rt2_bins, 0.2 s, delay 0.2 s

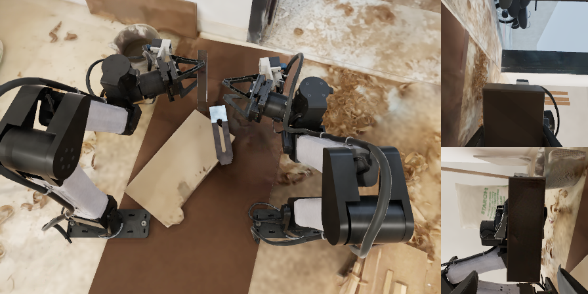R 282 -65 181, 36 93 -4, 3 -5 -100, 71. L 341 5 167, 34 -94 -2, 4 -1 100, 47. Camera -48 -40 780, 31 -1 -95, 0 -100 1

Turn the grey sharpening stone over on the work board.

0 127 129 127 130 129 129 61 128 128 128 128 128 128 251
